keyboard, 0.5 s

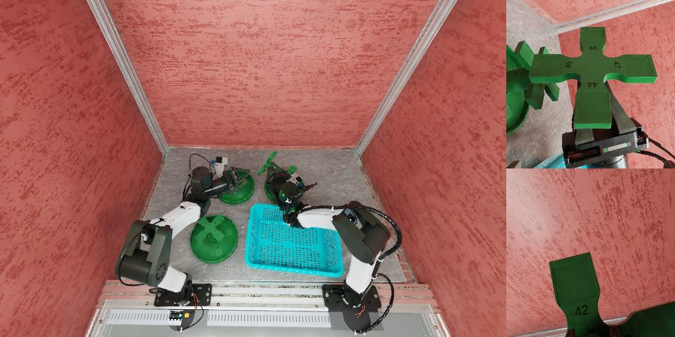R 85 656 548, -22 -8 97, -34 94 0, 23. L -27 645 484, 88 9 46, 21 -96 -21, 86. Camera 878, 0 77 63, 100 0 0

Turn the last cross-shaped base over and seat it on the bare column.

R> r1 x23 L> d47 f6 w21 k1 e1 x2
